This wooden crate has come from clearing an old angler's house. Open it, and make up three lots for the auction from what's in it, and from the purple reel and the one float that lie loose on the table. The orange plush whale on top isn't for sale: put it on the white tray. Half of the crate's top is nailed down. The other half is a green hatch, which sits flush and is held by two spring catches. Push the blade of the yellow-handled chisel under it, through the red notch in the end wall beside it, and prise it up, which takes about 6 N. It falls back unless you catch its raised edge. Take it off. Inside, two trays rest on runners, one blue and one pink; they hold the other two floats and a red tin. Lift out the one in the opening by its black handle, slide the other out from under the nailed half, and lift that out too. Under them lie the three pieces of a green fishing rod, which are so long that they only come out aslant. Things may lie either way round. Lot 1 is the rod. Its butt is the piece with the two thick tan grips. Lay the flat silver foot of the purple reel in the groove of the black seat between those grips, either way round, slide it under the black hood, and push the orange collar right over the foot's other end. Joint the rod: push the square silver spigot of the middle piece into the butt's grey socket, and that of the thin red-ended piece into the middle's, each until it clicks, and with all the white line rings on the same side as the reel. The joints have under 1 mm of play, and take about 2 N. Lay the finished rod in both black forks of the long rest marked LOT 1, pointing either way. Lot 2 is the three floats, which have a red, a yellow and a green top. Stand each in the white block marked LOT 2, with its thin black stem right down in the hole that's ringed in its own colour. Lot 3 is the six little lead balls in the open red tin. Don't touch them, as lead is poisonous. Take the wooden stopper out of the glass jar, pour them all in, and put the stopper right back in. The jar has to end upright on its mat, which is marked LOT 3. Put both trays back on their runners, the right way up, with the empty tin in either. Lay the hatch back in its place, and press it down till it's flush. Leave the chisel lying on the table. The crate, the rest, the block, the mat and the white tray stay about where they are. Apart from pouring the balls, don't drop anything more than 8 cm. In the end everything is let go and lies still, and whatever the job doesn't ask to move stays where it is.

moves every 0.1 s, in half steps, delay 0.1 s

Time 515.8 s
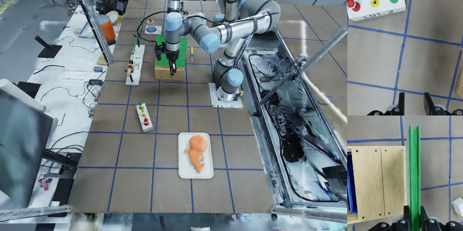C561 R503667495498596473495473404013 L503673421499600499482500598028

R499496550494500504490
R501496550
R501496550
R501496550
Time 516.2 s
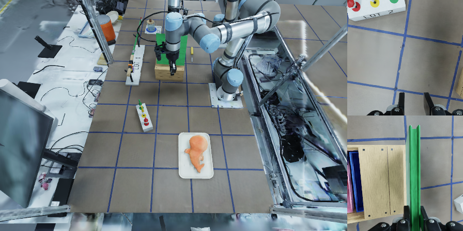C561 R503667501497596471496471404013 L503673421499600499482500598028

R501496548496500502490
R501496548
R501496548
R501496550496500502490
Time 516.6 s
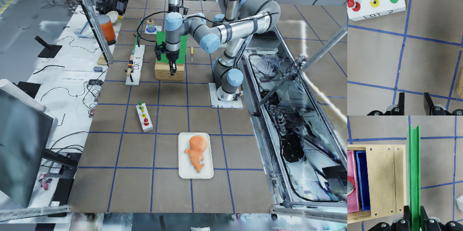C561 R503668507497595470496470405013 L503673421499600499482500598028

R501498550
R501498550496502502490
R501498550496502502490
R501496550496502504490
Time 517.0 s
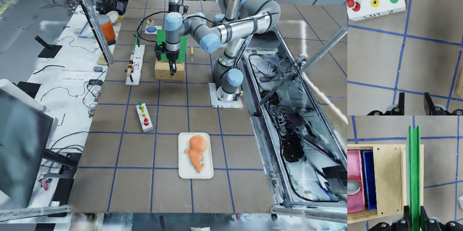C561 R503668512496595469496469405013 L503673421499600499482500598028

R499496548
R499496548496500504490
R499496548
R501498550496500502490
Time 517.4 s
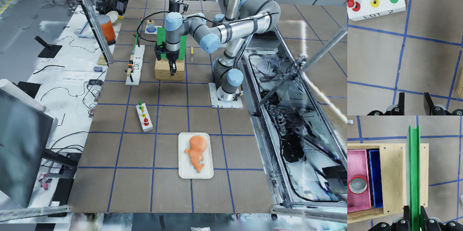C561 R503668518495595468496468406013 L503673421499600499482500598028

R501498550
R501498550494500502490
R501498550
R501498550
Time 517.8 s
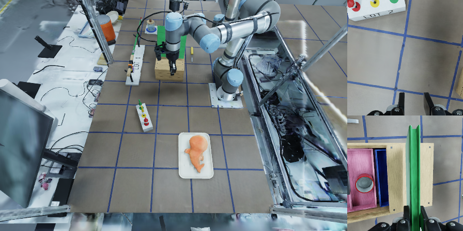C561 R504668524495594466496466406013 L503673421499600499482500598028

R501496546
R501496546496502502490
R501498544
R501498544
